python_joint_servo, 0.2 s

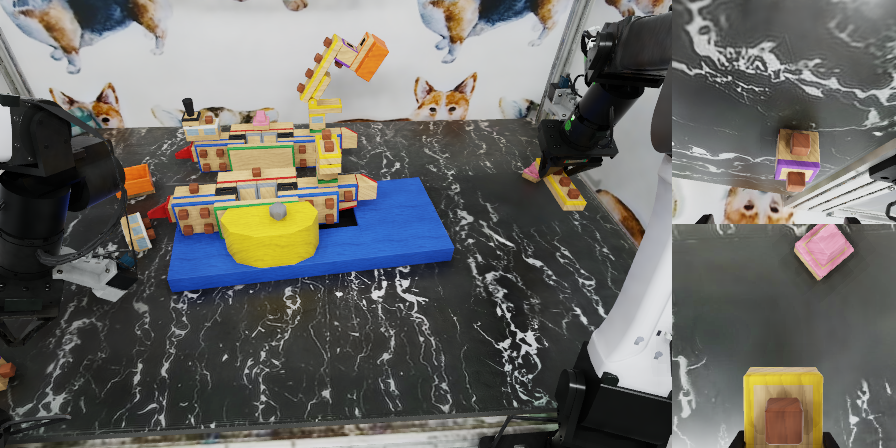R joints -21 107 85 -48 -7 -14, 414 -431 93, 34 -1 -94, -5 -100 -1, 31. L joints -17 81 52 -78 -22 47, 164 317 86, -16 43 -89, -93 -38 -2, 56. Camera -158 -35 505, 74 -4 -67, -6 -100 0
right.servo_j([-0.360, 1.873, 1.480, -0.830, -0.115, -0.248])
right.gripper.move(0.031)
left.servo_j([-0.300, 1.415, 0.912, -1.368, -0.378, 0.824])
left.gripper.move(0.056)

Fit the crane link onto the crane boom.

right.servo_j([-0.365, 1.850, 1.489, -0.827, -0.128, -0.255])
right.gripper.move(0.000)
left.servo_j([-0.316, 1.394, 0.853, -1.377, -0.442, 0.863])
left.gripper.move(0.058)
